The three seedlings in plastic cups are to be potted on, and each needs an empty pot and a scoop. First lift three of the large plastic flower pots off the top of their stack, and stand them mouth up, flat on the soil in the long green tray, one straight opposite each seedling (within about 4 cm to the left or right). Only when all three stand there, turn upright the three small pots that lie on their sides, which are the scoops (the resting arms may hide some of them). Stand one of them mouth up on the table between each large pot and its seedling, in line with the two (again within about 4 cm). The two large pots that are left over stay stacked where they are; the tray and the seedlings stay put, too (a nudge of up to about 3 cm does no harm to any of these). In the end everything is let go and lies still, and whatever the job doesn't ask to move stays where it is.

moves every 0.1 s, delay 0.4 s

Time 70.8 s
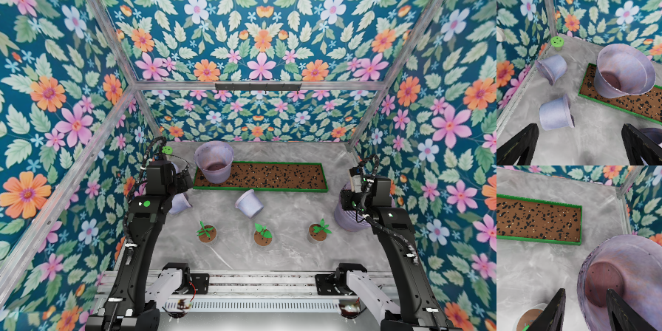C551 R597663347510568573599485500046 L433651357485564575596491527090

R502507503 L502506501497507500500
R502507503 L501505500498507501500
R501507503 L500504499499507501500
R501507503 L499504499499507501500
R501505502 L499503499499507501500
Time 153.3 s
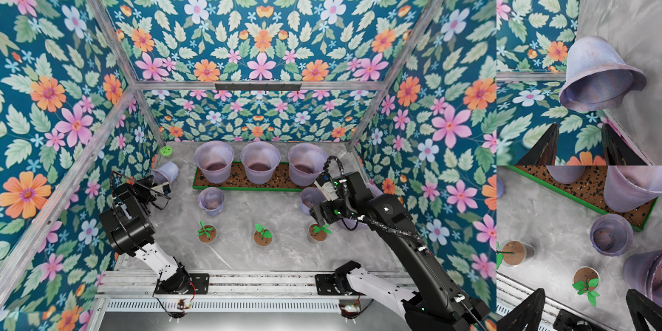C551 R568660330479586547591499542090 L390696385498532595510594468047

L501493507504498503500
L500493506503499502500
L501493505503499502500
L502494505503500501500
L503494505
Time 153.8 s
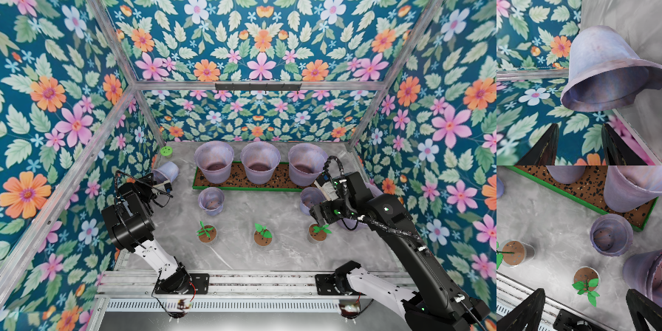C551 R568660330479586547591499542090 L389697388493529595505596471047

L503494505
L503495504
L503495504
L503495504
L503495504
L503495504
L503496504
L503497504
L503497504
L502498503
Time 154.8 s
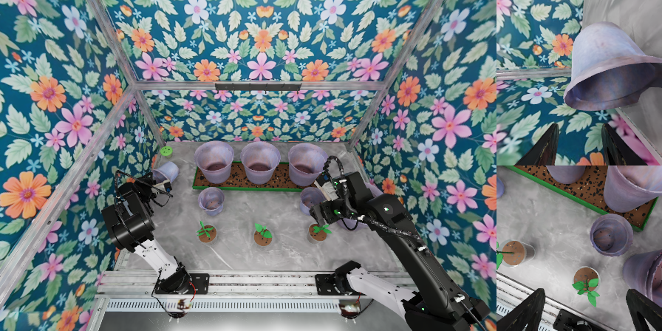C551 R568660330479586547591499542090 L388696388492528596504596473047

L500498501
L499498501
hold
hold
L499495506501499500500
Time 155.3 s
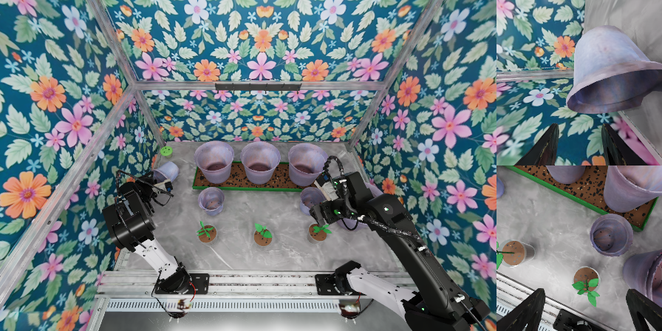C551 R568660330479586547591499542090 L389696389492527596503596474047

L498491511501498501500
L500492518
L503496519
L503504513
L502508510498499497500
L501508508498499497500
L501506509
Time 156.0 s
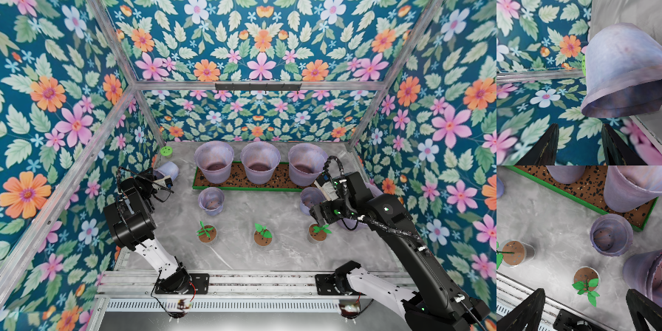C551 R568660330479586547591499542090 L389692394491523597501597477047

L502504509
L502504507
L502507504
L503510502497500499500
L504511501497501499500
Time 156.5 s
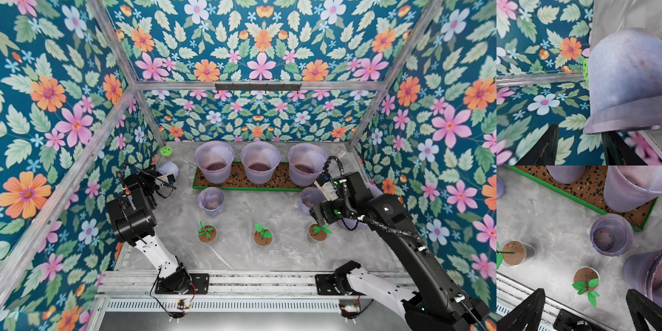C551 R568660330479586547591499542090 L390693398491524597502597476047

L503508500
L502505500
L501504500
L501503500
L501503500
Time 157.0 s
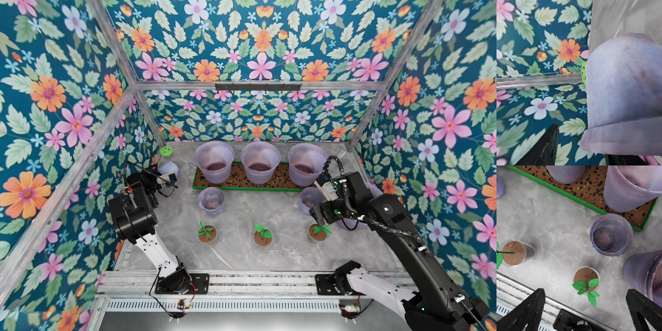C551 R568660330479586547591499542090 L391694400492525597502597475047

L501504500
L501504500
L501504499
L501504499
L501504499
L501504499
L501504499
L501503499
L501503500
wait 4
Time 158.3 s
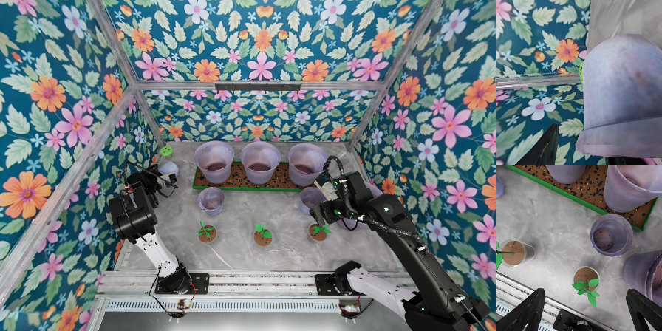C551 R568660330479586547591499542090 L391695400492526596503597474047

L501500500500501500460
L501499500500501500460
L501499500500501500474
L501499500500501500495
L501499500500501500495
L501499500501501500495
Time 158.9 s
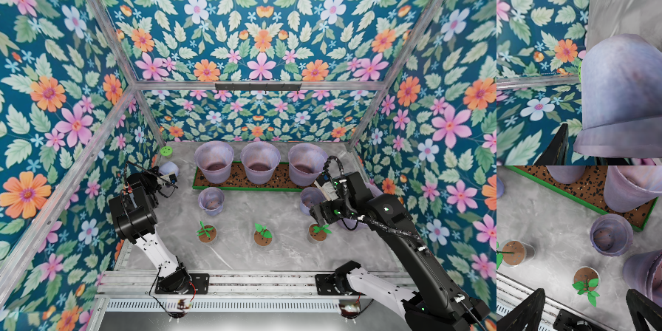C551 R568660330479586547591499542090 L391696400492526596503596474016

L499489504
L498479507
L496464512
L495453514
L498459509
L502468503
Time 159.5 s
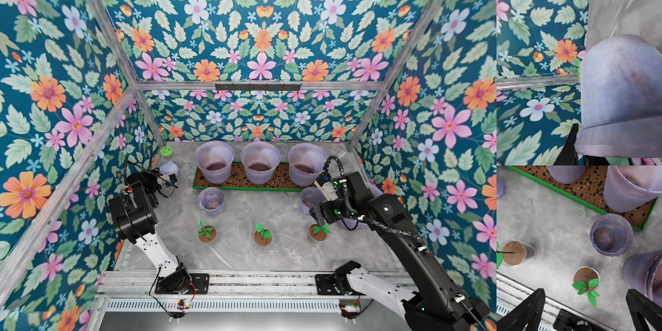C551 R568660330479586547591499542090 L391695401492527596503596473005

L505482498
L505489498
L504486498
L503484499
L503483499
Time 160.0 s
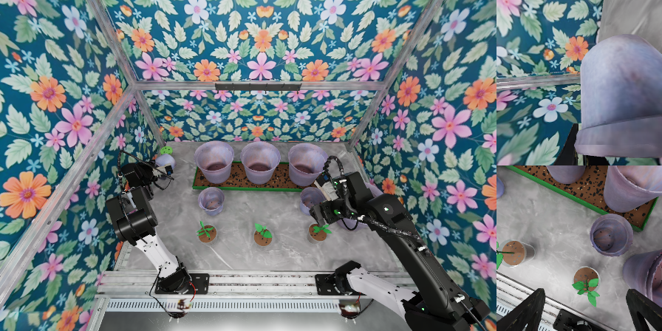C551 R568660330479586547591499542090 L388687405492527596503596473005

L503483499503500501495
L503483499503500501495
L503482499503500501495
L502482499504500502495
L502481499504500502495
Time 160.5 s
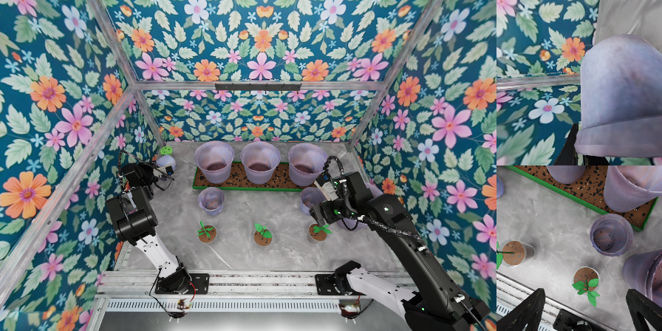C551 R568660330479586547591499542090 L389688405493529595504596471005

L502481499504500502495
L501481499504500502495
L506466498504500499495
L510451497504501496495
L517433494503501491495
L521420493502502487495
L526429489497502482495
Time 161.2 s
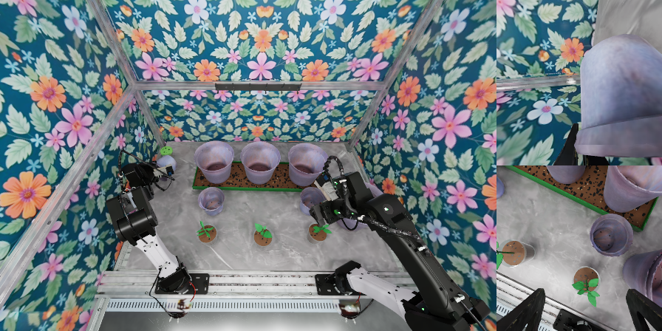C551 R568660330479586547591499542090 L389688405493530595505595470005

L528448487492501477495
L528468482486499473495
L527480480483496472495
L526481476482493472495
L525477473482491474495
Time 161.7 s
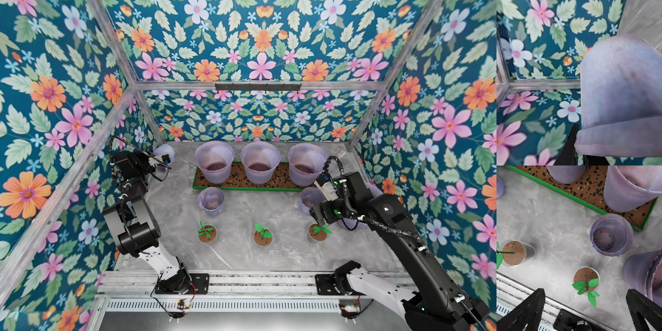C551 R568660330479586547591499542090 L394666404497529596514595472005

L525477472482490476495
L526480472482490476495
L527492474480490477495
L527503475479491477495
L528509477478491478495
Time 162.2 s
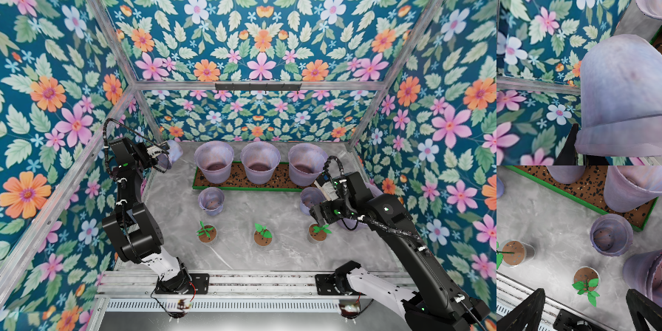C551 R568660330479586547591499542090 L402656400504547588541580456005

L527515478477491478495
L531515478476490478495
L535513475476490479495
L539508471476490480495
L541504469476489481495
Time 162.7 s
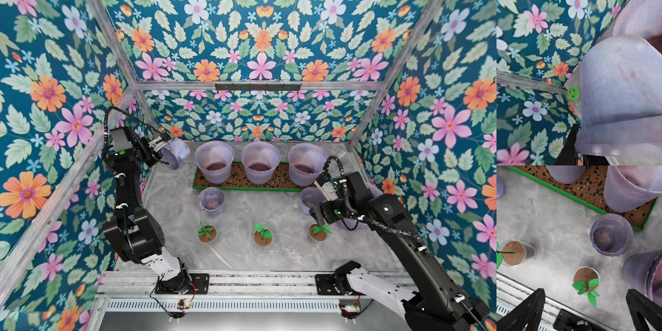C551 R568660330479586547591499542090 L412651395511563577562556445005

L540505469476489482495
L540508469475488483495
L540511469474488485495
L540512469474487486495
L539512470474487487495
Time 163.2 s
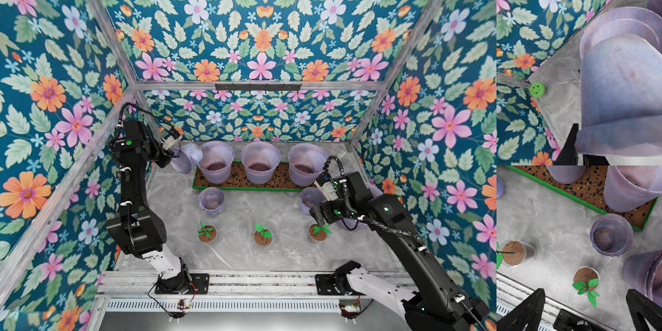C551 R568660330479586547591499542090 L426653388522577560576525440005

L538512470474486489495
L537512472474485490495
L538513472474485492495
L537514473475484493495
L536515473475483494495
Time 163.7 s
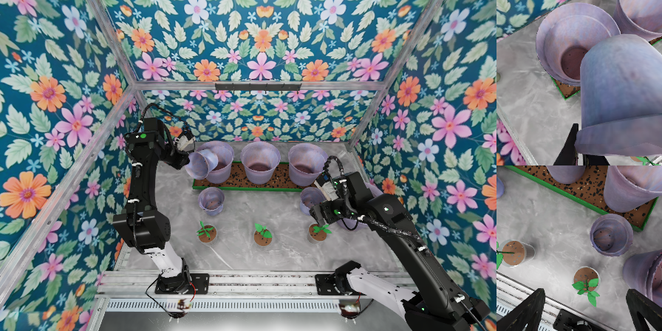C551 R568660330479586547591499542090 L443656380531587539584495446005

L534516474475482496495
L533518475475482497495
L534518478477482497495
L535517479478481497495
L537516482480481496495
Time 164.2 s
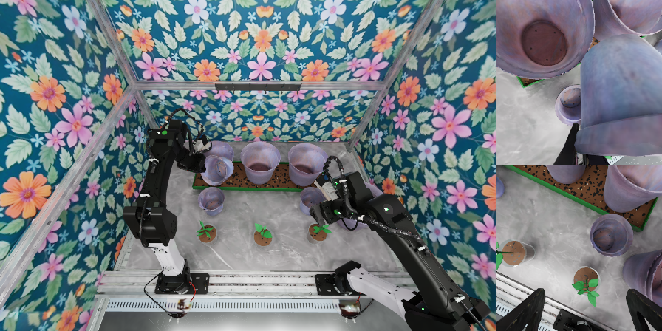C551 R568660330479586547591499542090 L459662373535592517588473462005

L538517484480481495495
L539520485480480495495
L539522486480479496495
L538523484480478497495
L537524483479477498495
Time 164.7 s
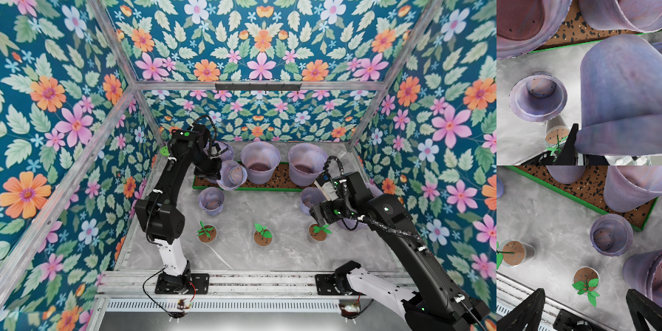C551 R568660330479586547591499542090 L475668367537593502592464485005

L535525481479476499495
L534526481478475500495
L532527481478474500495
L530527482479474500495
L528528482479474501495
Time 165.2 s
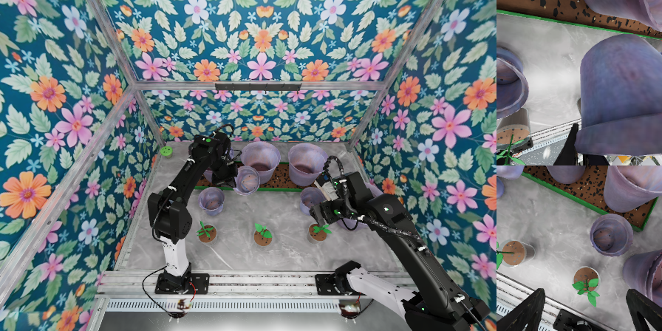C551 R568660330479586547591499542090 L490676362540591491591461513005

L527528483479474501495
L526529484479474501495
L523529484479474501495
L515521488484480501495
L512519489486481501495
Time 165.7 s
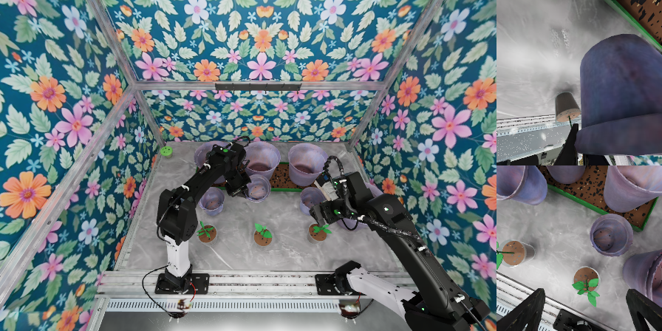C551 R568660330479586547591499542090 L502687355543588482584469545005

L511518490487483502495
L508516489488486502495
L504516490489489502495
L500517491491491502495
L497518491492493503495
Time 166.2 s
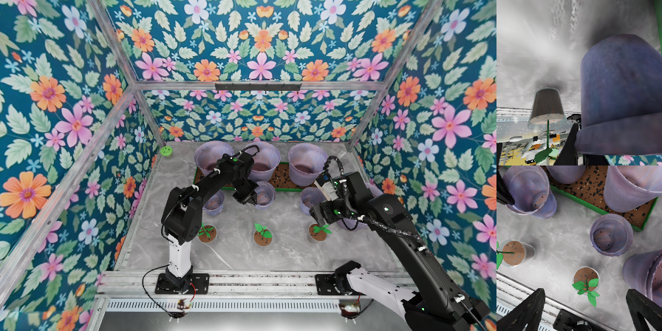C551 R568660330479586547591499542090 L509696351547585478570479569005

L497515491493495503495
L496513491494496503495
L494512491494498503495
L493514490494498503495
L492514491495499504495
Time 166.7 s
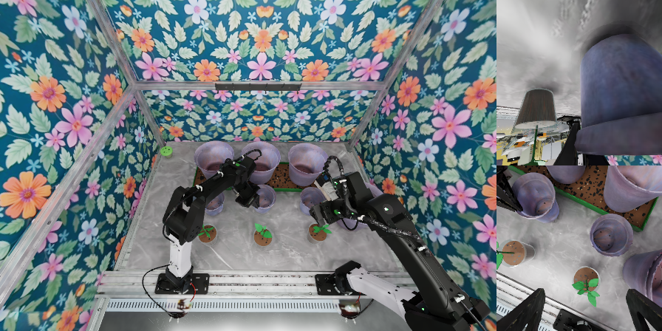C551 R568660330479586547591499542090 L511701350549584477562485577005

L491514491495499504495
L492511492495499504495
L492509491496499503495
L492508491496499503495
L492507492496499503495
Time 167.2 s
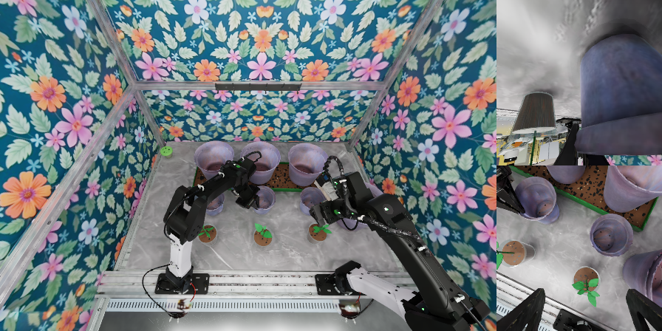C551 R568660330479586547591499542090 L511703350548584477561486578005

L492506492496499503495
L492506491496499503495
L492506491496499503495
L492506491496499503495
L492506491496499503496
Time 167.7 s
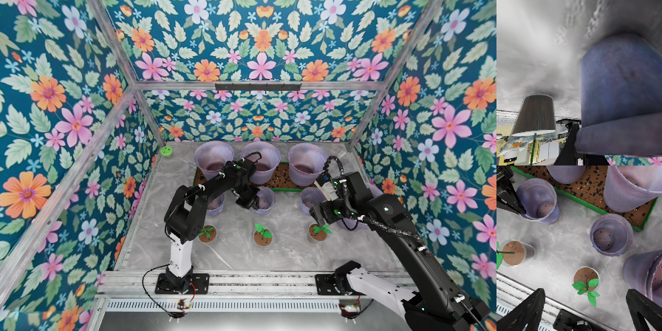C551 R568660330479586547591499542090 L511704350548584477561487578005

L492506491496499503495
L493506491496499503496
L493506491496499503495
L493506492495499504496
L493506492495499504496
L494505492495499504495
L494505492495499504495
L494505492495499504496
L493506492495499504496
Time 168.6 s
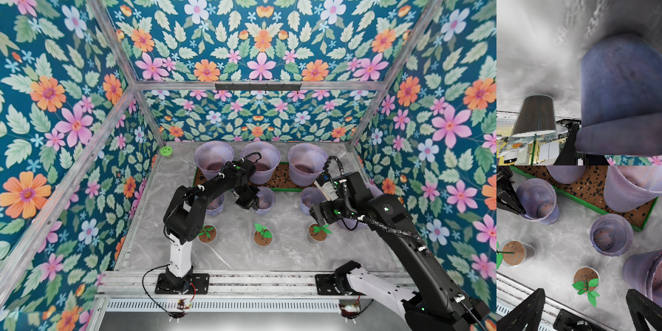C551 R568660330479586547591499542090 L511704349549584477561486578005

L493506492495499504495
L493505492495499504496
L494505492495499504495
L493504492495499504540
L493503492495499504540
L493489495498499502540
L495473500503500499540
L494452502506500497540
L493432505510500494521
L488415507516500493505
L482411505518500495500
L479418497518499497500
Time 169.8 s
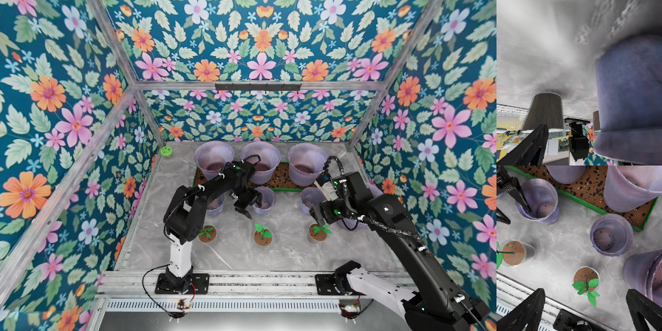C551 R568660330479586547591499542090 L509705346545585472561493579077

L478427492517499499500
L485455489508500498500
L492476491502500496500
L497491495499501496500
L501495500500501494500
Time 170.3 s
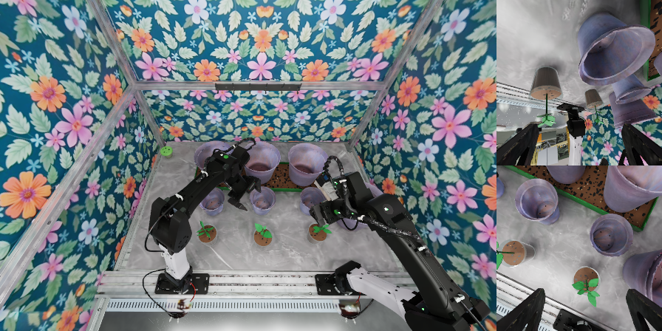C551 R568660330479586547591499542090 L505678347551585486559478578090

L504495504501502493500
L505495507502502492500
L507495510503502492500
L508497512503503491500
L507497511503502493500
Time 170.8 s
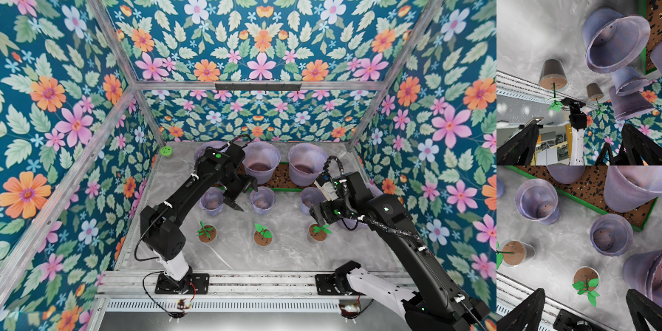C551 R568660330479586547591499542090 L502673343551585486558478578090

L505496509503502494500
L504495507503502495500
L503494506503501496500
L503494506503501496500
L503495507503501496500
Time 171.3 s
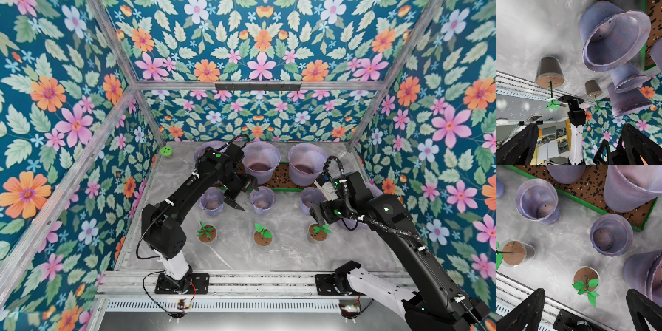C551 R568660330479586547591499542090 L503673344555582484558476578090

L503495507503501496500
L503495507503501496500
L502495507503501497500
L502494507503501497500
L502494507503501497500
L502493506504501496500
L502493506504501496500
L502493506504501496500
L502493506504501496500
L502493506504500496500
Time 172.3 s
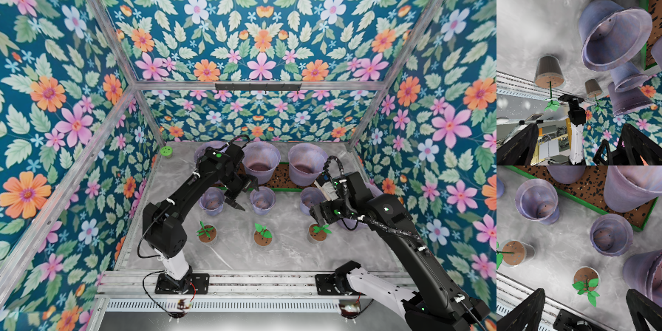C551 R568660330479586547591499542090 L504674344556581483558476578090

L502493506504500496500
L502492506504500496500
L502491506504500496500
L502491506504500496500
L502491506504500496500
L502491506504500496500
L502491506504500496500
L501491505504500496500
